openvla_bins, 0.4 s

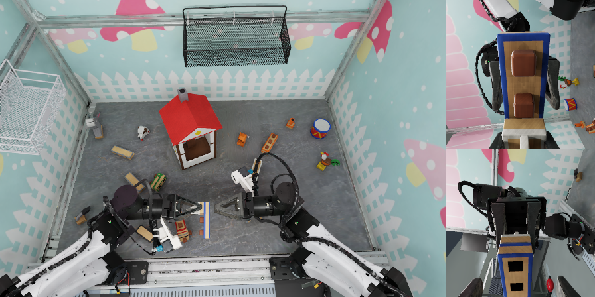R -10 166 736, -100 5 -5, -3 38 92, 64. L -70 164 732, 100 -1 4, -4 38 92, 30. Camera 986, 2 -51 -86

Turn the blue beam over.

119 126 125 131 126 129 173 128 127 127 129 129 129 1
